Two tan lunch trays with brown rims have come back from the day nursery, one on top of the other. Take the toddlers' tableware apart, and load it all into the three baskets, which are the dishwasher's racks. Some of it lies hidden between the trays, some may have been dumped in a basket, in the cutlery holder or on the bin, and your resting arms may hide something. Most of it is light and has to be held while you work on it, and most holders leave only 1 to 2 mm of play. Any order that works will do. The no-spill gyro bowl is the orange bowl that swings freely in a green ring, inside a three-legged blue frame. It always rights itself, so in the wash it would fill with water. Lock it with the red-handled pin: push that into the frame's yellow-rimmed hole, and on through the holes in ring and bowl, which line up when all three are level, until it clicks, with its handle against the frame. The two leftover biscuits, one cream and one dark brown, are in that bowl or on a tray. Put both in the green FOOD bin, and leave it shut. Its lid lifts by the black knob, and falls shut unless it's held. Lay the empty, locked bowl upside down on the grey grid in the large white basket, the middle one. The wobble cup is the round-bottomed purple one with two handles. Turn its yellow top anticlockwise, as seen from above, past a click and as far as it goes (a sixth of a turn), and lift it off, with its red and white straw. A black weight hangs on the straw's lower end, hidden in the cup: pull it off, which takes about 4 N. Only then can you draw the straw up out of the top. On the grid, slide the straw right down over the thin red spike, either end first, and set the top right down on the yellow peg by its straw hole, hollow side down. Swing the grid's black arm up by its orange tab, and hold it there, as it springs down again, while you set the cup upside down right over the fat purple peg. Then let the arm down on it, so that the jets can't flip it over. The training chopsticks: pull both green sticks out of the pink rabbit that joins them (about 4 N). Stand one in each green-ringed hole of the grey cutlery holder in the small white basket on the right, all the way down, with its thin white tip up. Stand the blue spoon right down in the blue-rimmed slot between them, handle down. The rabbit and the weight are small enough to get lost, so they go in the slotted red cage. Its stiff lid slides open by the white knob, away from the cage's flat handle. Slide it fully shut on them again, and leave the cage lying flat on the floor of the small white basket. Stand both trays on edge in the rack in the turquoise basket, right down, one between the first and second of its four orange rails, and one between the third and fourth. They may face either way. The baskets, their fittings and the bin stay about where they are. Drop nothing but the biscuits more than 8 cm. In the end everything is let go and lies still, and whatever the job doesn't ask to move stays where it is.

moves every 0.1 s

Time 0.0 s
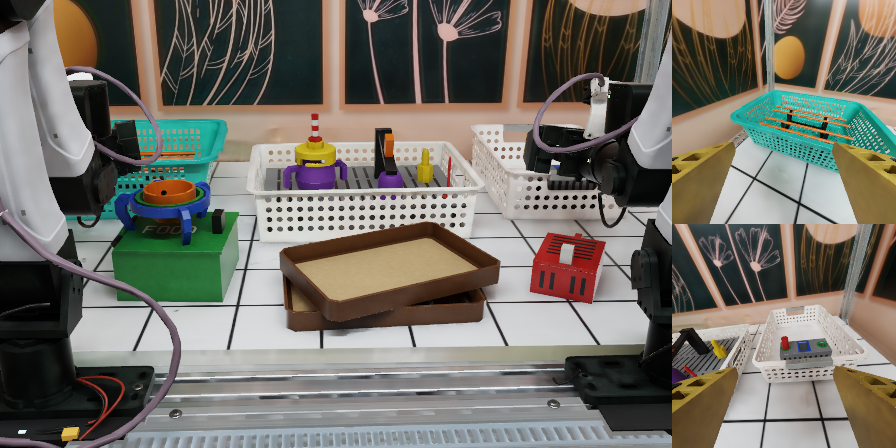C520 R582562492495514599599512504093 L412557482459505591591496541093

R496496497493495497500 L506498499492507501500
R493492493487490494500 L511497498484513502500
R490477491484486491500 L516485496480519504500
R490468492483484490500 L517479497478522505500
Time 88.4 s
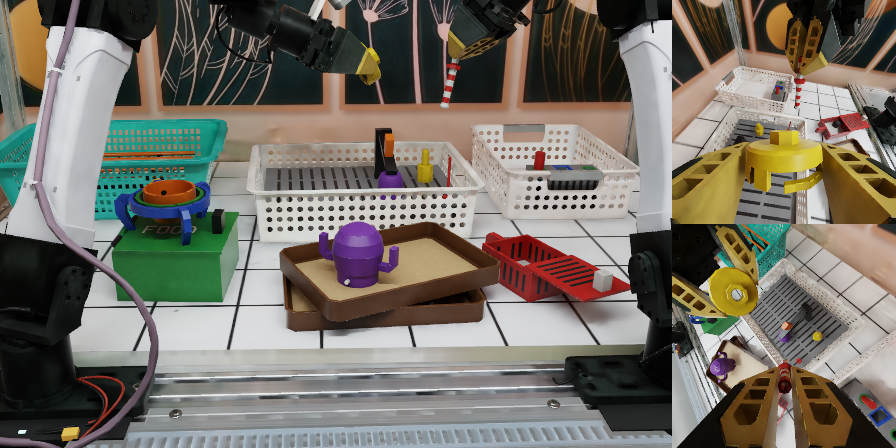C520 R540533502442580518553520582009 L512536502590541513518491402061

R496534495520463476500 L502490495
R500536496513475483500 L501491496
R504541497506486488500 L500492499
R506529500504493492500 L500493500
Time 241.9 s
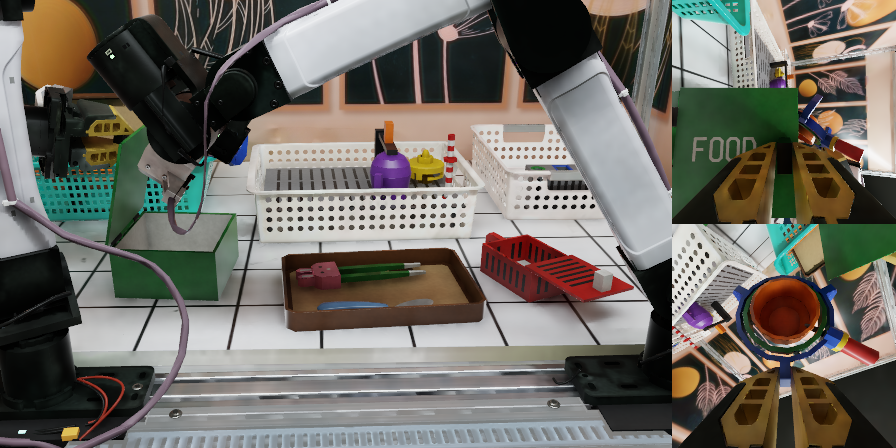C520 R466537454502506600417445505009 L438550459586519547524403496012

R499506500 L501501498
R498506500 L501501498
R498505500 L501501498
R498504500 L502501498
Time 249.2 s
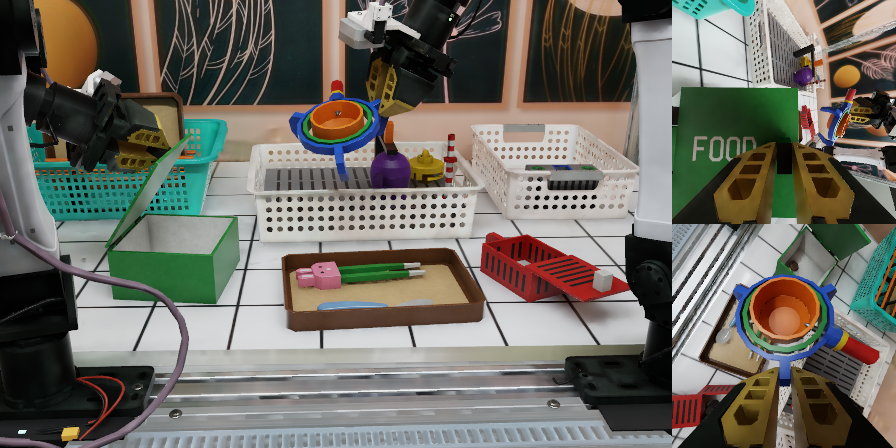C520 R513544463453588496449477583009 L449554457575549545557418494012

L508506503500496510500
L508506503500496510500
L507506503500496509500
L507506503500496509500
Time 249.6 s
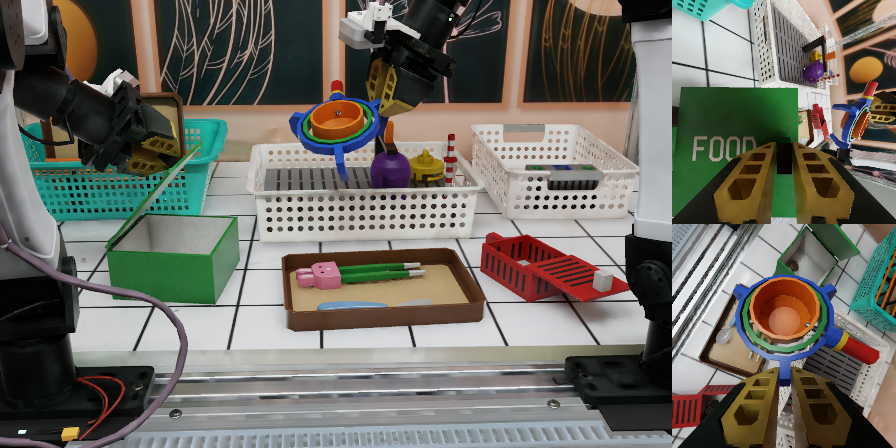C520 R513544463453588496449477583009 L452556457568558545567426493012

L507506503500495509500
L507506504500495509500
L506506504500495509500
L506506504501494508500
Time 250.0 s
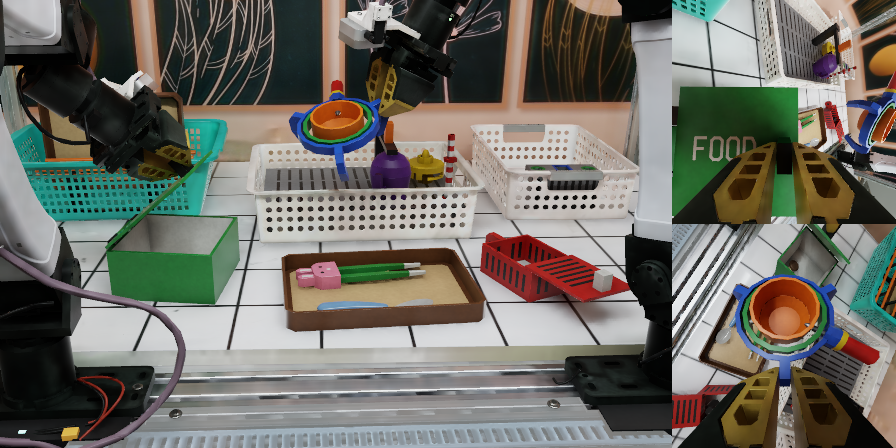C520 R513544463453588496449477583009 L454559456560566545576436491012

L506506504501494508500
L505506505501494508500
L505506505501494508500
L505506505501494508500
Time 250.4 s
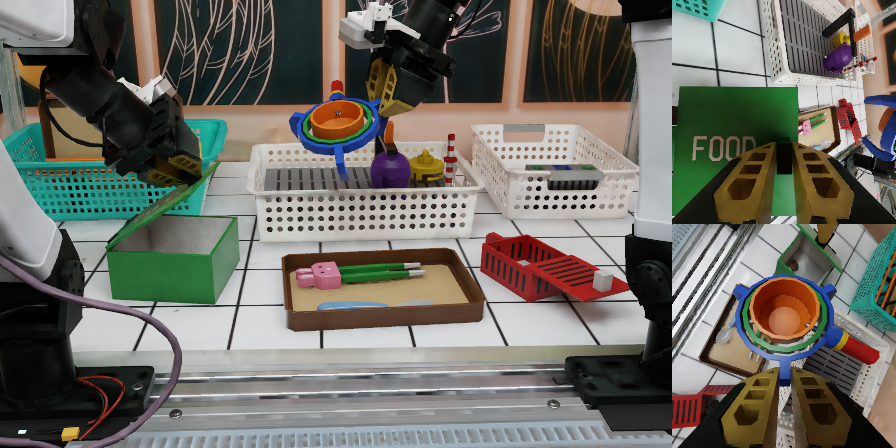C520 R513544463453588496449477583009 L456561456553572545583445491012

L505505505502494508500
L505506505502493508500
L505506505503493509500
L506508506503493510500
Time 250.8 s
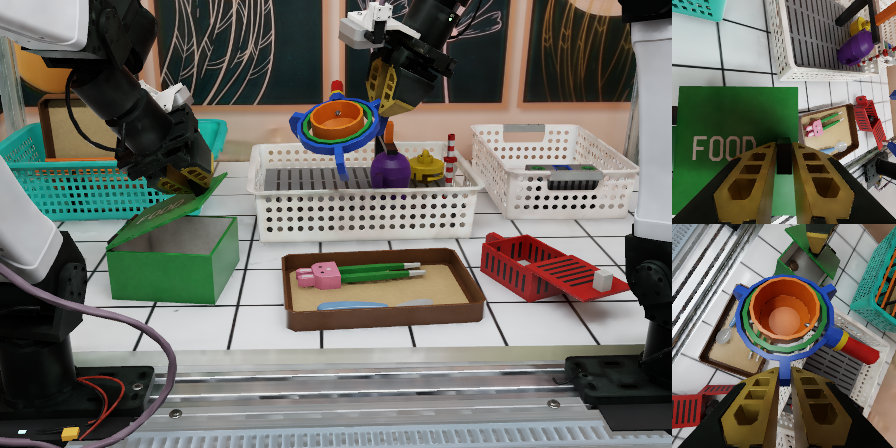C520 R513544463453588496449477583009 L458565456543578545589456490012

L506509506503493511500
L506510507503494512500
L506511508504493513500
L506512508504493514500
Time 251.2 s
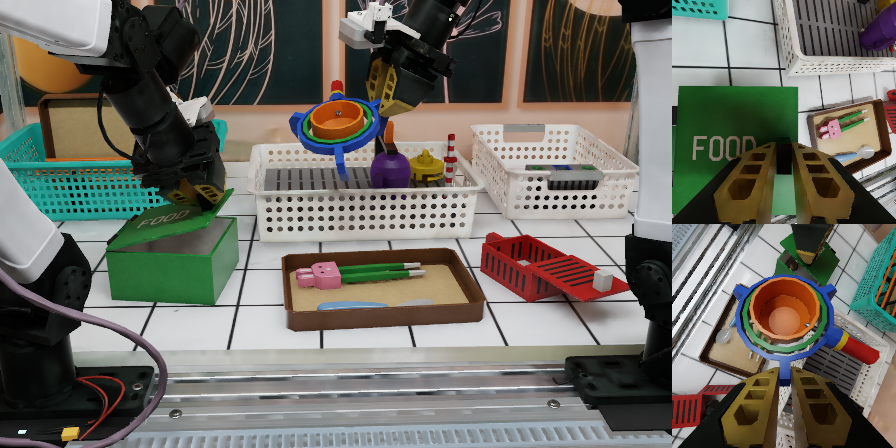C520 R513544463453588496449477583009 L461570455527585546596475490012

L505511508504493513500
L504509508505494511500
L503504508505494506500
L503502508504494504500
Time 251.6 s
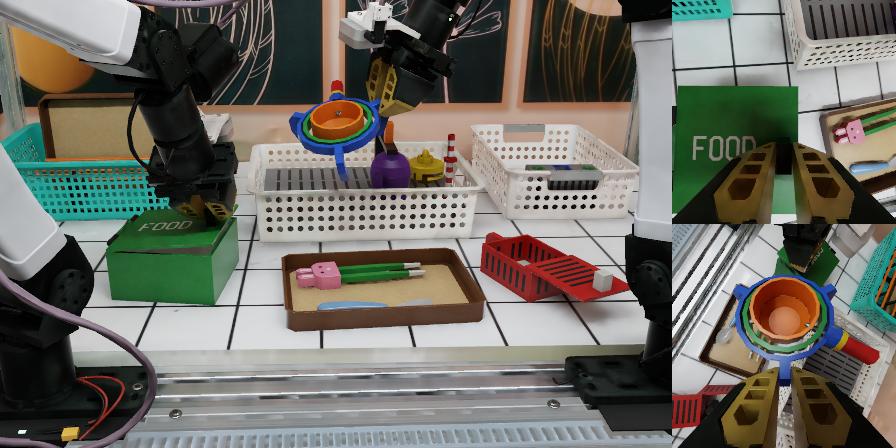C520 R513544463453588496449477583009 L462574455513587547599491489012

L503501507504494503500
L504502507504495503500
L504502507504495503500
L505503506504495503500
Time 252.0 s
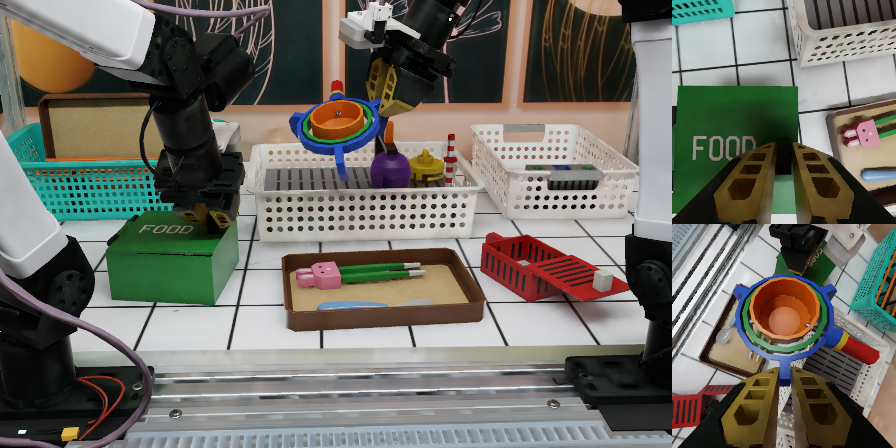C520 R513544463453588496449477583009 L462577455506588548599499489012

L505500507504495500500
L504497507504495498500
L504497507503496497500
L504497507503496497500
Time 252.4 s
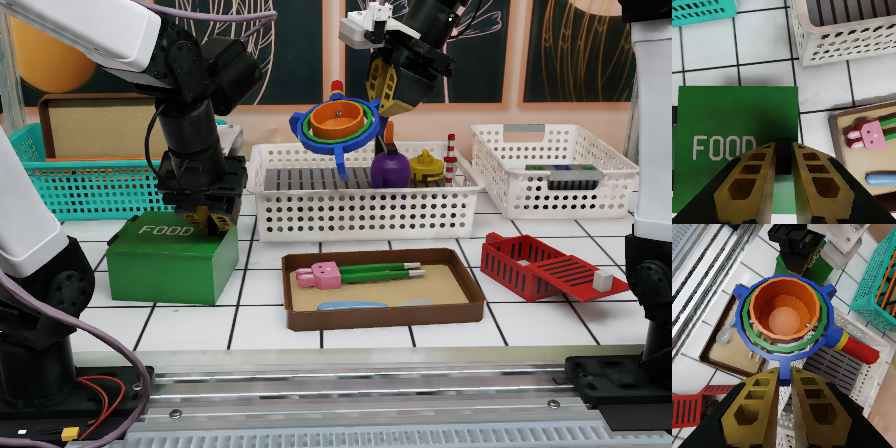C520 R513544463453588496449477583009 L462577455504587548600501490012

L504497507503496497500
L504497507503496497500
L504497506503497497500
L504497507503497497500
R498496501493512503492 L501499504502498499500
R497492502485524505492 L498501500500500500500
R495488503476536508492 L498501500500500500520
R493484503470543511492 L498501500500499500520
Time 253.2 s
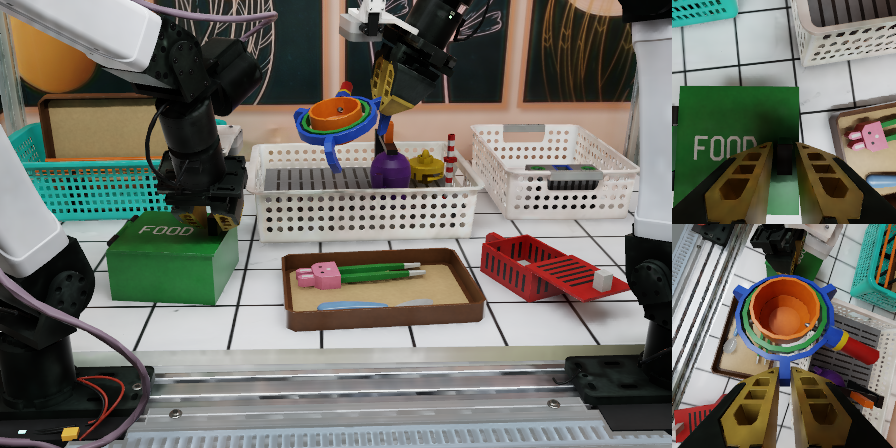C520 R514543464451587495470488595009 L462577455503587549600501491025

R490480502467545513492 L500500500500500499513
R488477503465546514492
R486475504464545514492 L501493495
R486473505463545515492 L501487490499501499500
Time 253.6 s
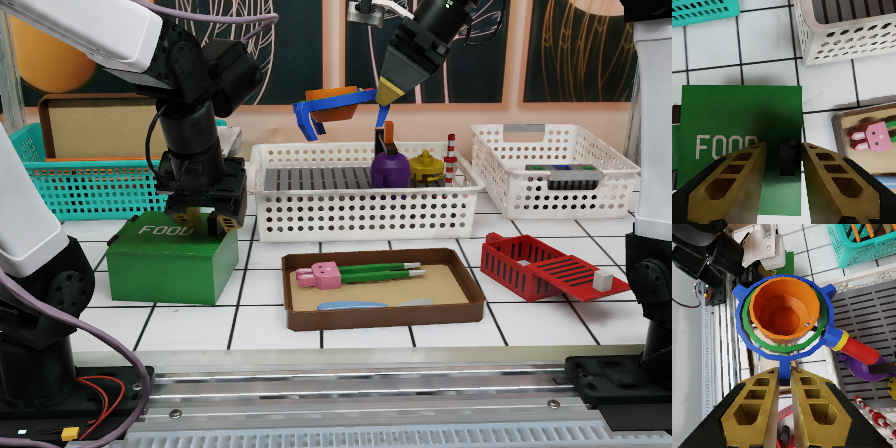C520 R513541465443582492509517598009 L461578455502588548600502491031

R486471505462544515492 L501478487
R486470506462542515492 L503468487502501497500
R487469505460540515492 L518455497510503485500
R488468505459539515492 L531447505517505474500
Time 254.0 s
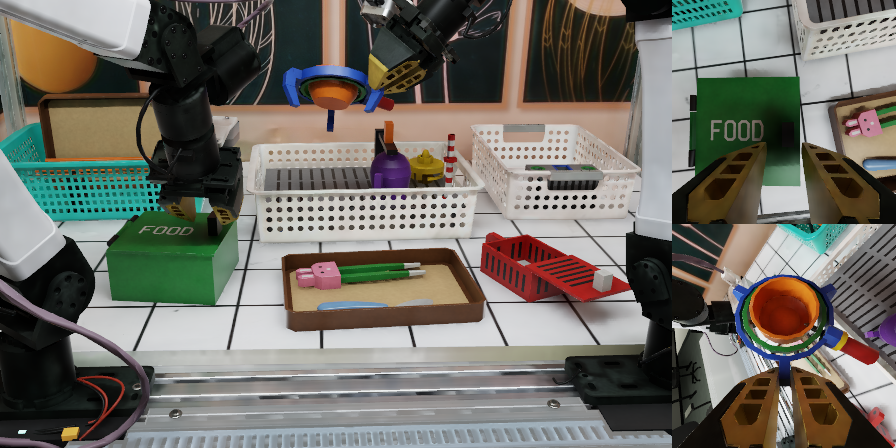C520 R511537467433574490546552572009 L461573451502588547599503489031

R488468505458537514492 L545443513524510463500
R488468505457535514492 L557440519529514455500
R489467504455533514492 L562440520532519453506
R489467505454531514492 L564434520535523452506
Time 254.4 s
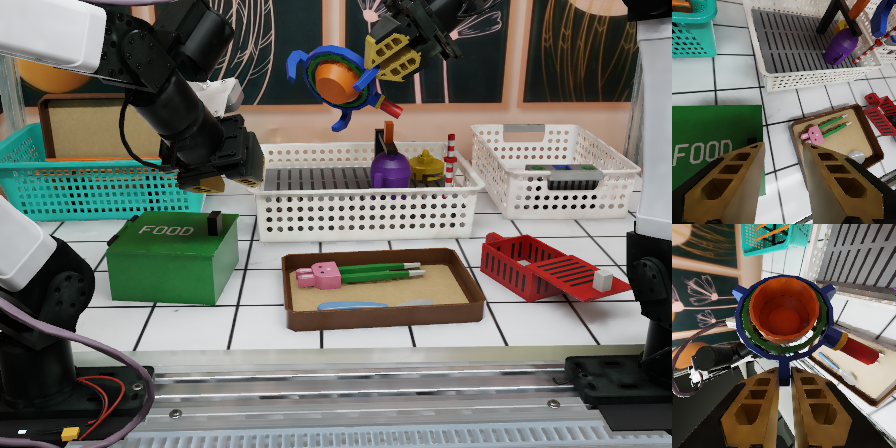C520 R509531469422562487560579513009 L472563454535569564594473478035

R490467505453529513492 L562424517538525453500
R490468504452527513492 L557415513541525454500
R490468504450524512492 L548416510538522459500
R491469504449522512492 L540421507533519464500
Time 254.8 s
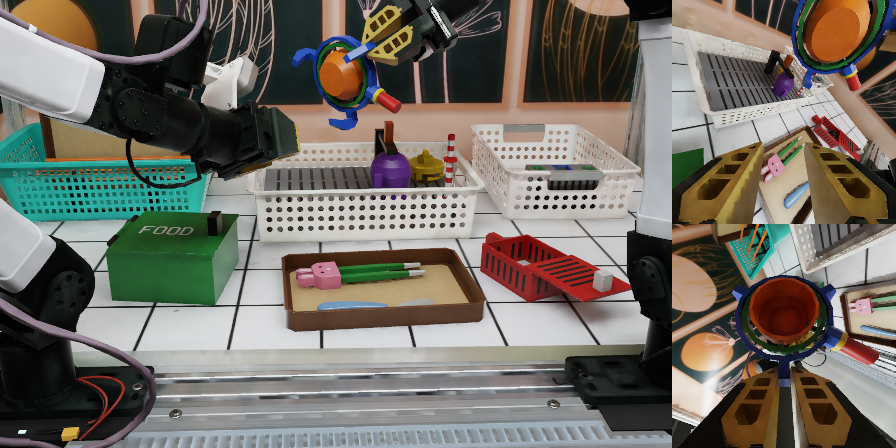C520 R508525470414549485550575457009 L485553458564535569575453454036

R492471504449519511492 L527434504525514474500
R492473505450517510492 L518446499519511481500
R493478504459512509492 L510455497515508486500
R494483504468508508492 L507464496512506489500
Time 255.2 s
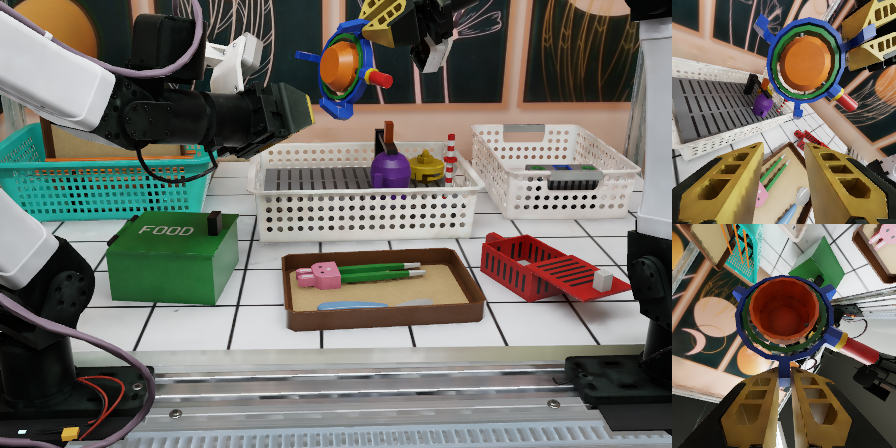C520 R507520471409538484536552423009 L490546460571520568567450445036

R495488502480503506492 L506470496509506491500
R496493502488501505492 L505473496508505491500
R497495501494499505492 L504476496508505493500
R498493501498499505492 L503479497507503494500
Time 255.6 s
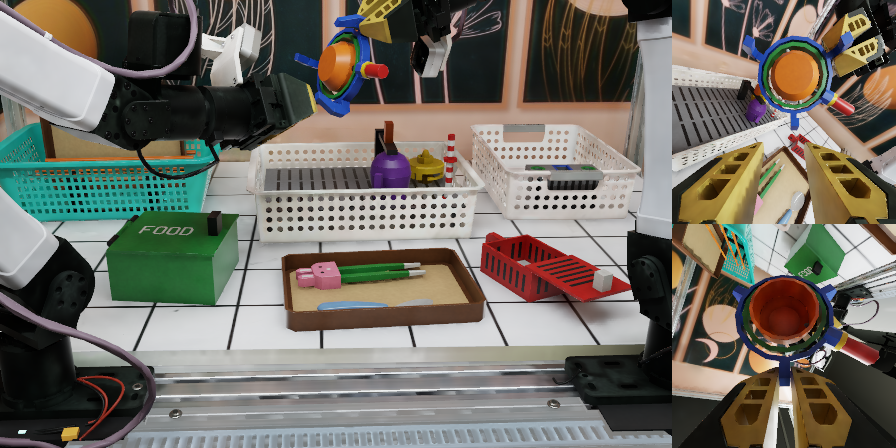C520 R506519472408534482531538413009 L491543459574514566563449441037

R498493500500499505492 L502484498505502496500
R498493500501498505492 L501489498504501497500
R499495500501498504492 L500494499
R499497500501499503492 L499498500
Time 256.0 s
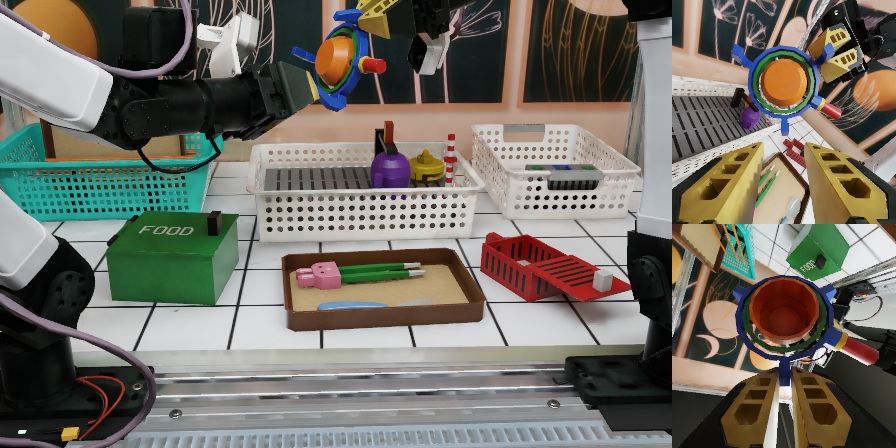C520 R506517472407531481531539413009 L491538459576508565559449437037

hold
L499502500
L499502500
L499502501
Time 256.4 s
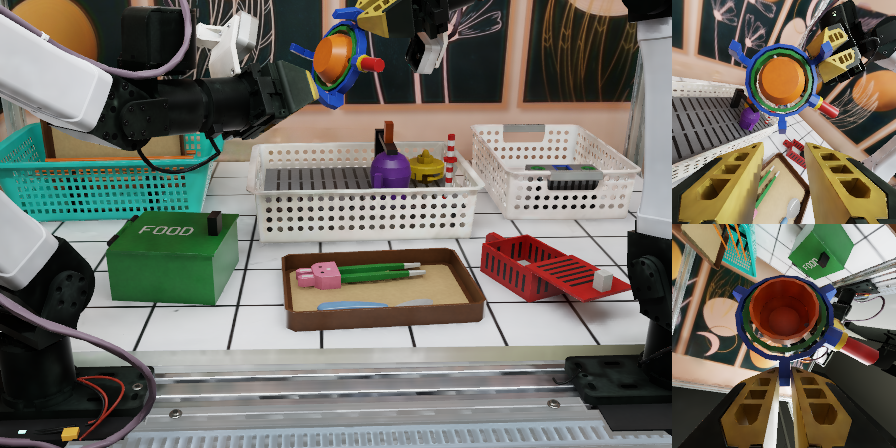C520 R506517472406529481530540414009 L491538459576507565559450437037

L499503501
L499503501
L500503500
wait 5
L507502505
L513503509499500499500
L515502511
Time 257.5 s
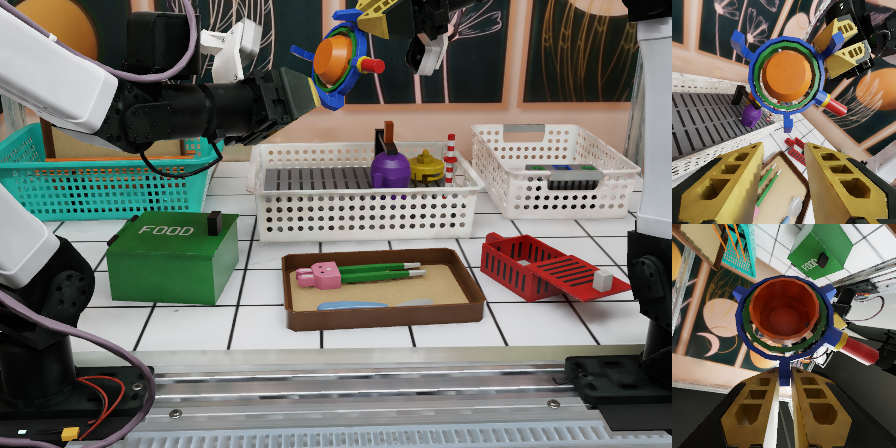C520 R506517472406530481530540414009 L492542460576511565560449439037

L516495512
L514485512504500496500
L513481512505499495500
L511480510505499496500
